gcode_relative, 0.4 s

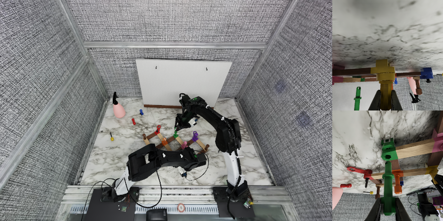R 357 -12 118, -17 49 -86, -95 -33 0, 19. L 212 11 54, 60 33 -73, -44 90 5, 14. Camera -124 59 886, 64 0 -77, 0 -100 0

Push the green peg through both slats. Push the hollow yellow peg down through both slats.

T1 G91 G1 X0.5 Y1.1 Z-7.2 A0.1 B-0.3 C0.1 S5.9
T2 G91 G1 X-0.6 Y-0.2 Z1.8 A0.9 B-0.8 C-0.7 S0.0
